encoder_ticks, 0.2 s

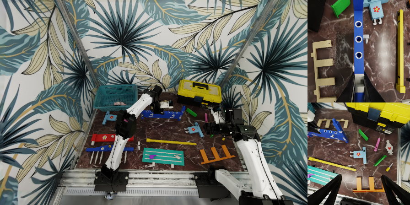R joints -2 56 64 -63 -6 -9, 244 -295 238, 56 8 -83, 16 -99 1, 92. L joints -30 135 127 -66 24 57, 419 -13 117, 1 -48 -88, -100 1 -1, 18. Camera -114 68 893, 63 -1 -78, 0 -100 2
2026,2681,2772,1326,1982,1940,92,1710,3580,3488,1302,2324,2700,18

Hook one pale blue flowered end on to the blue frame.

2026,2681,2772,1326,1982,1940,93,1714,3572,3451,1333,2328,2698,0
